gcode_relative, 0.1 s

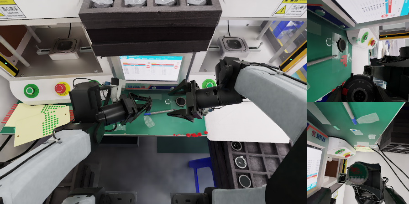R 286 -53 147, 11 85 -52, -99 5 -12, 69. L 292 30 132, 48 -82 -32, -1 -37 93, 45. Camera 55 4 548, 51 0 -86, 1 -100 0

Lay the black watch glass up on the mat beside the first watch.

T1 G91 G1 X0.7 Y0.8 Z-0.7 A0.0 B-0.3 C-0.1 S70.3
T2 G91 G1 X0.6 Y-2.7 Z0.4 A-1.1 B-0.3 C0.0 S38.4
